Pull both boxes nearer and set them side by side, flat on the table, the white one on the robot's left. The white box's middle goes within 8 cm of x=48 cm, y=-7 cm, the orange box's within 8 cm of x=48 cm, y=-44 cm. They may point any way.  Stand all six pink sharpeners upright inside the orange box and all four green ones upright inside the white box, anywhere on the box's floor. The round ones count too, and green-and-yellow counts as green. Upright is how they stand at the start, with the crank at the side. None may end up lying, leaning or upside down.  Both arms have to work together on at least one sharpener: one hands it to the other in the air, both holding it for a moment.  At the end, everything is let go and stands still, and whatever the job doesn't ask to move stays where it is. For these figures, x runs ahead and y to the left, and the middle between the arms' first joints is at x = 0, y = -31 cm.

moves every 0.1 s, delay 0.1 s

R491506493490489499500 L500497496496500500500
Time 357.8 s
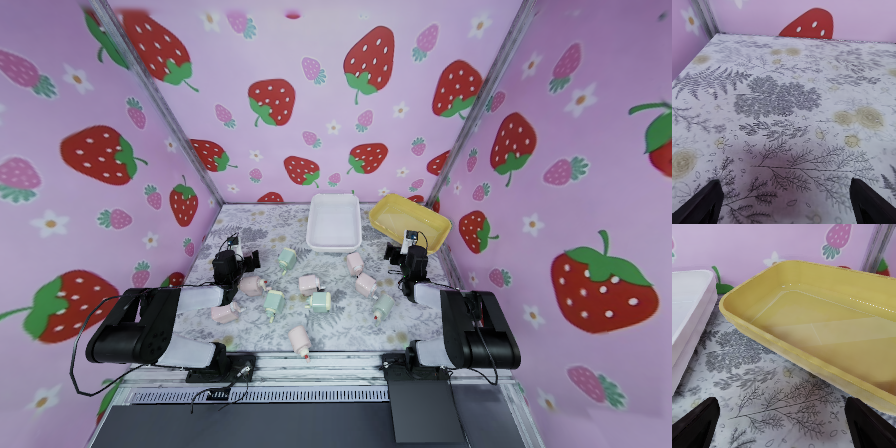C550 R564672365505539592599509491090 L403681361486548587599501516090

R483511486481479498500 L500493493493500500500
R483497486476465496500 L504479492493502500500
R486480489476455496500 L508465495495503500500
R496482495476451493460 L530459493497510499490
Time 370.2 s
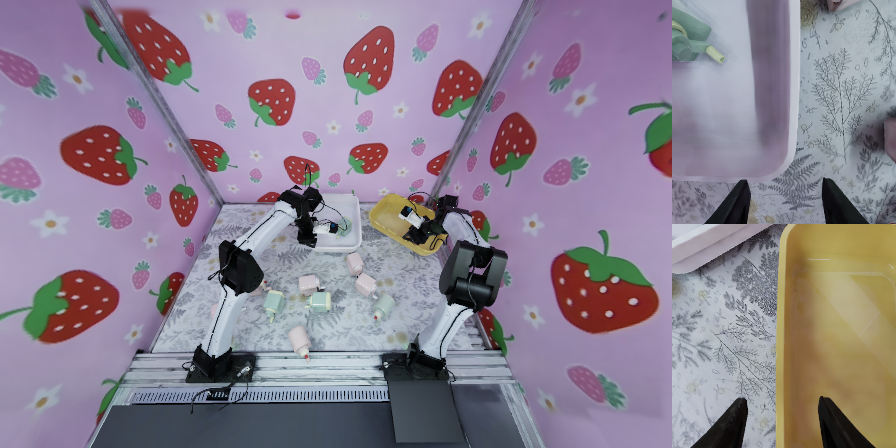C550 R574670378462583542565491576050 L475670369516598509497509400051

hold
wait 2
R502507506503500500495 L499498503499489498494
R505515511505500499495 L498496506498477495494
R505533511505500499500 L496495513496457491500
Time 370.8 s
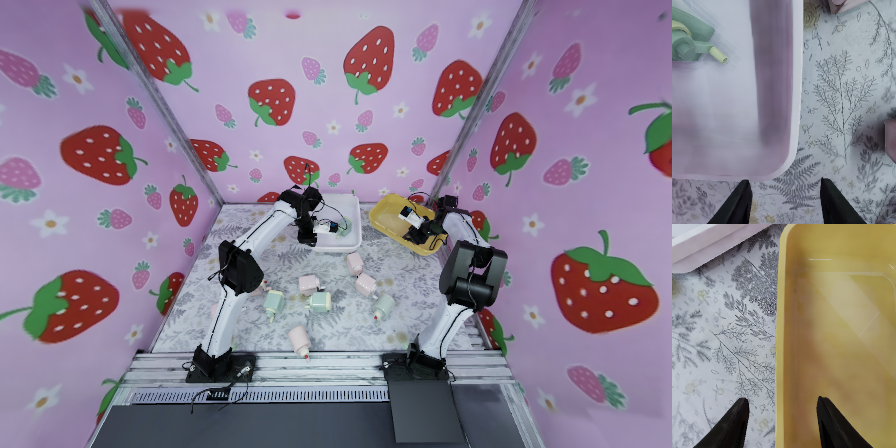C550 R574671378462582542565491576047 L475670369517598509501509400047

R505547510504500499500 L494493518495441488500
R502548504501500500500 L491490522497431485500
R500541501499500500500 L489486525500427484500
R501521502500500500500 L488478525504426484500
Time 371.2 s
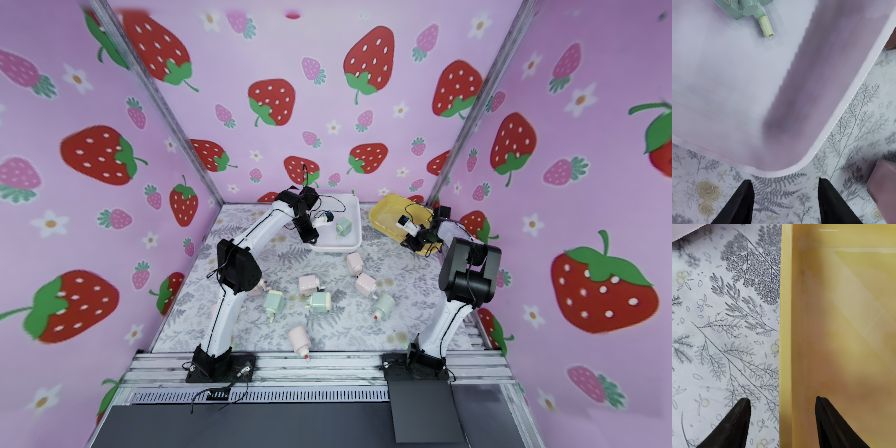C550 R574684377462582542565492576046 L472673373517598512550502413045

R501508504 L487468528509425484500
R501504504 L488466524511428484500
R501504502 L488468520512431486500
R501504501 L491473517511447489500
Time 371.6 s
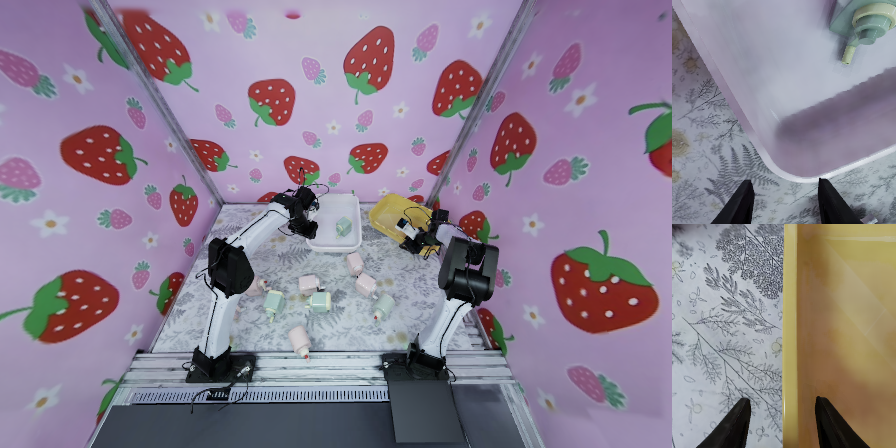C550 R574687378462582542565491576046 L468671377514596525593496463045

R500504501 L494477515511461492500
R500504501 L499494517509479494500
R500504500 L501508519508491496500
R500504500 L503529525507497497500
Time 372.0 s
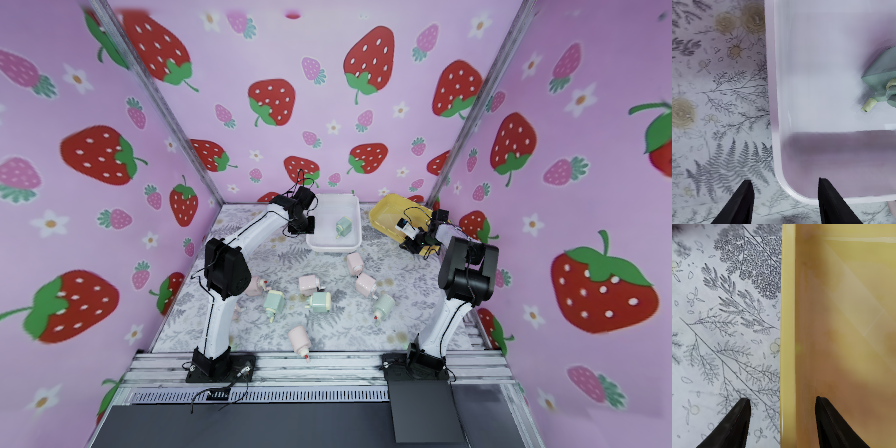C550 R574687378462582543565491575046 L467671381509594533600491497045

R500502500 L504548529506499497500
L500554524502499499500
L496552517499499501500
R500499500499500500460 L496530510499499501460
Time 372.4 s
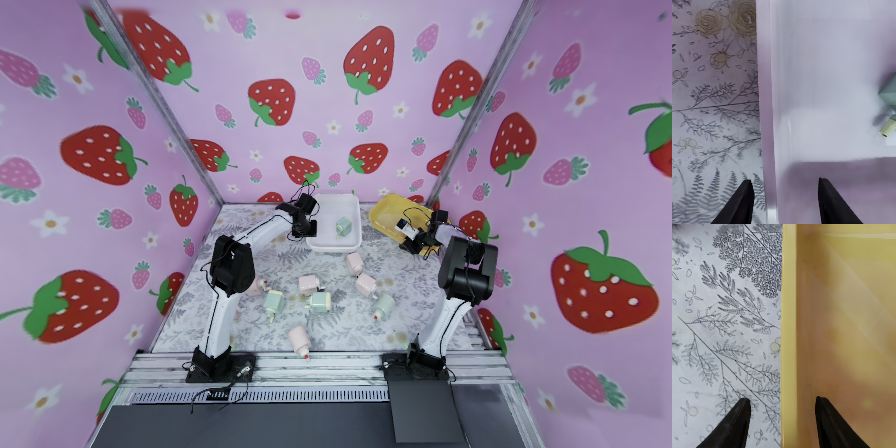C550 R574688378462582542565491576046 L467684386510593534599490498045

R500499500499500500460 L498509506501500500460
R500499500499500500476 L500499505503500499475
R500500499499500500494 L500497505503500499494
R499500499499499500494 L501497505503500499494
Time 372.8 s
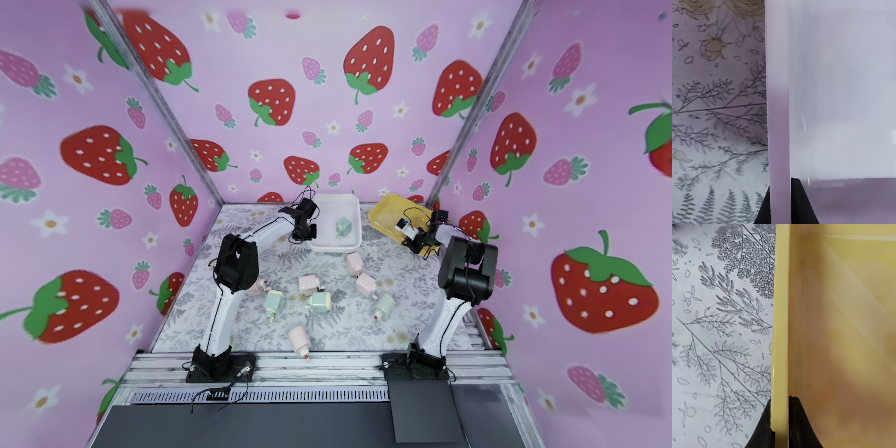C550 R574688378462582543565491575007 L466690387509594532600491499007

R499500498499499500494 L501496505503500499494
R494497496498494502494 L500489507505501498494
R489494494498490503494 L499482508508501497494
R481493492498480504494 L485480503508501496494
R475492490498471504494 L471478499509501497494
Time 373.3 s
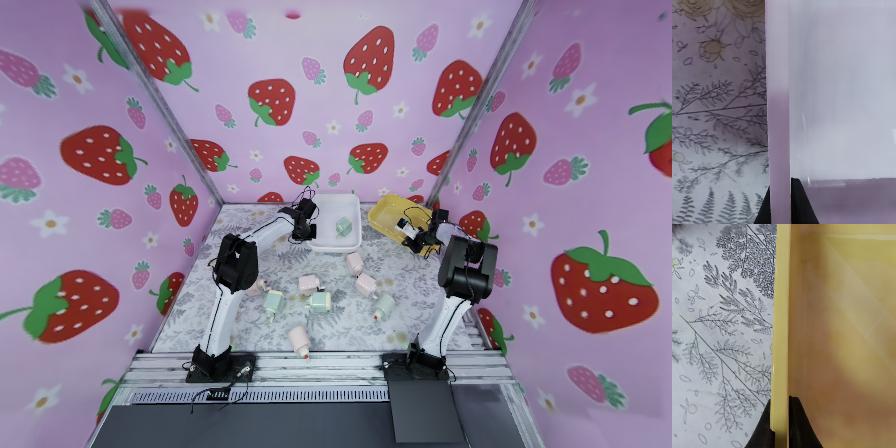C550 R574687378460582540562492578007 L466690387510594533600491498007

R472492494498464504494 L453478492507500498494
R469492497498461505494 L443478489507499498494
R466492500499461505494 L439479488507499498494
R464491500499463505494 L439480487507499498494
